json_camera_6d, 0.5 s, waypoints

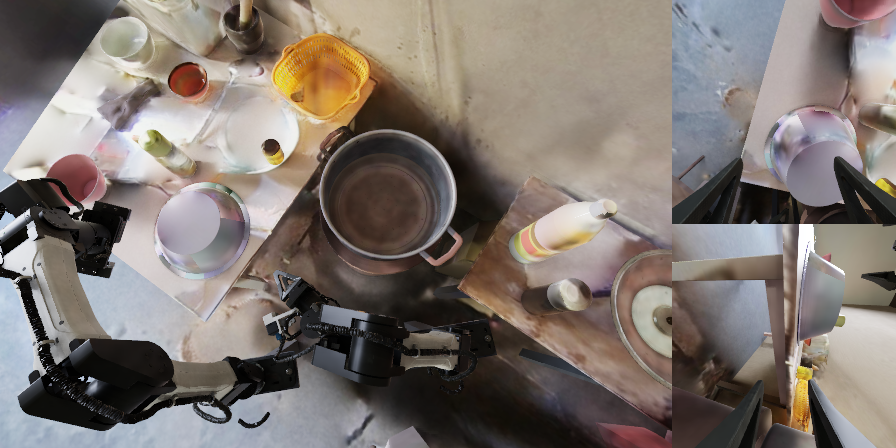R -134 133 816, -71 -55 43, -25 -37 -90, 46. L -471 36 701, -18 9 98, 23 -96 14, 94. Camera 826, -5 -23 -97
{"right": {"position": [-0.134, 0.133, 0.816], "rotation": [-0.653, 0.747, -0.124, -0.251, -0.368, -0.895], "gripper": 0.046}, "left": {"position": [-0.471, 0.036, 0.701], "rotation": [-0.956, -0.251, -0.154, 0.231, -0.963, 0.135], "gripper": 0.094}}

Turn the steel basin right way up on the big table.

{"right": {"position": [-0.134, 0.133, 0.816], "rotation": [-0.653, 0.748, -0.122, -0.252, -0.366, -0.896], "gripper": 0.045}, "left": {"position": [-0.481, -0.013, 0.779], "rotation": [-0.995, -0.096, -0.038, 0.091, -0.989, 0.117], "gripper": 0.094}}
